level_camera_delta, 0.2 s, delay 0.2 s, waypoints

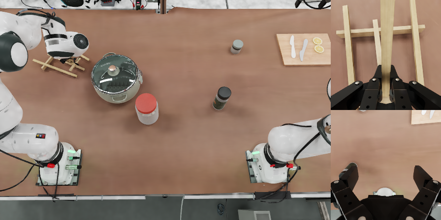R 568 658 724, -1 100 0, 100 1 -7, 88. L -571 1072 786, -55 77 33, 51 0 86, 14. Camera 1148, 0 92 39, 100 0 0

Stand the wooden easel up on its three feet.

L490400470473511495486
